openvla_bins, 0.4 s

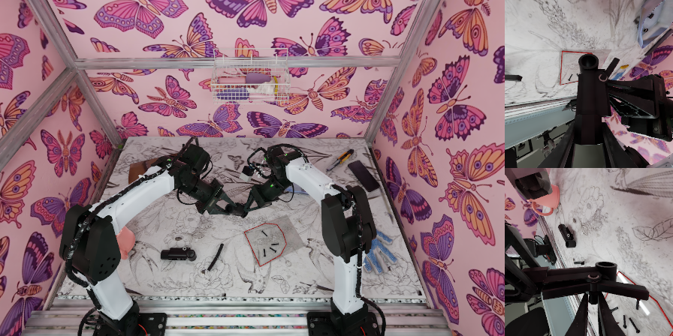R -13 132 861, -68 62 40, 52 2 85, 10. L -70 124 812, 72 53 46, 60 -80 -1, 30. Camera 884, -1 -62 -78

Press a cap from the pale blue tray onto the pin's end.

127 127 129 129 127 129 74 128 128 128 128 128 128 0
